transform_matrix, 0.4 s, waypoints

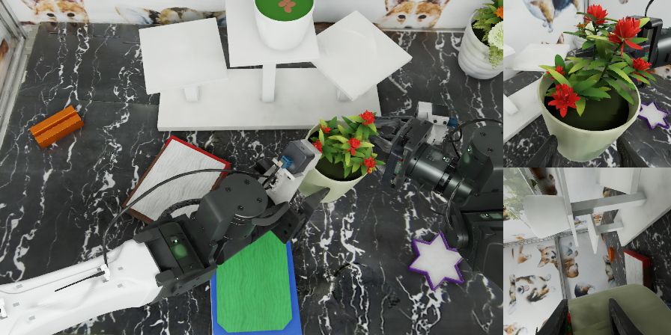R 351 -152 221, 61 78 -15, -20 -3 -98, 40. L 271 -67 216, 63 -69 -35, -74 -67 0, 56. Camera -17 6 836, 44 1 -90, 2 -100 -1
right matrix: 0.771 -0.198 0.605 0.351 -0.622 -0.030 0.782 -0.152 -0.137 -0.980 -0.146 0.221; gripper: 0.040
left matrix: 0.230 -0.738 0.634 0.271 -0.258 -0.675 -0.692 -0.067 0.938 -0.005 -0.346 0.216; gripper: 0.056

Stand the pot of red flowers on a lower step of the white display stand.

right matrix: 0.925 -0.149 0.349 0.384 -0.361 -0.057 0.931 -0.166 -0.119 -0.987 -0.106 0.240
left matrix: 0.220 -0.610 0.761 0.325 -0.136 -0.792 -0.595 -0.116 0.966 0.028 -0.257 0.256
